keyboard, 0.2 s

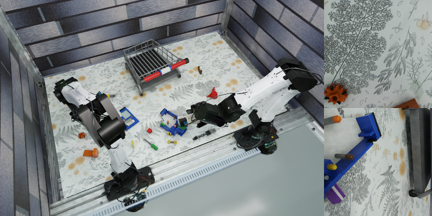R 119 862 613, -56 56 61, -18 -80 57, 0. L -308 855 537, 9 99 5, 82 -5 -57, 65. Camera 955, 0 81 59, 100 0 0

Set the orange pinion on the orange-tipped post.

R> a3 f8 s10 i4 q4 l1 L> a21 f1 s9 i2 q5 l1
